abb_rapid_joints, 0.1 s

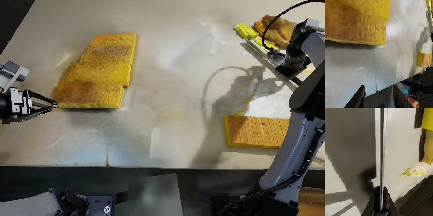R joints -24 149 130 -54 27 -56, 483 -549 21, 6 -52 -85, 45 -75 49, 16. L joints 38 87 71 -78 42 32, 260 311 177, 38 -56 -74, 1 -79 61, 42. Camera 64 -7 557, 45 1 -89, 0 -100 -1
T_ROB_R: MoveAbsJ [-24.1,148.6,130.0,-53.9,27.0,-55.8], vmax, fine, tool0;
T_ROB_R: g_MoveTo 16.0;
T_ROB_L: MoveAbsJ [38.5,86.6,71.0,-78.4,42.3,31.7], vmax, fine, tool0;
T_ROB_L: g_MoveTo 41.8;

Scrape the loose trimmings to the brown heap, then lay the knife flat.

T_ROB_R: MoveAbsJ [-23.8,149.0,130.0,-53.4,29.3,-54.3], vmax, fine, tool0;
T_ROB_R: g_MoveTo 0.0;
T_ROB_L: g_MoveTo 42.0;
